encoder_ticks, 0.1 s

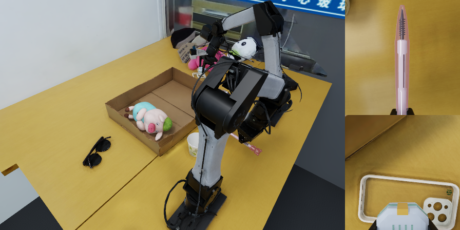R joints -11 112 83 -51 -19 -62, 405 -327 78, 21 30 -93, 79 -61 -2, 44. L joints -99 91 64 -64 -11 -88, -6 39 100, 19 -3 -98, -18 -98 -1, 10. Camera -134 586 651, 48 -58 -66, -77 -64 1
1927,3325,2991,1465,1826,1347,44,926,3078,2776,1325,1919,1041,10

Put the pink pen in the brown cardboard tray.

1953,3276,2984,1473,1860,1498,37,1009,3079,2831,1274,1916,1068,3
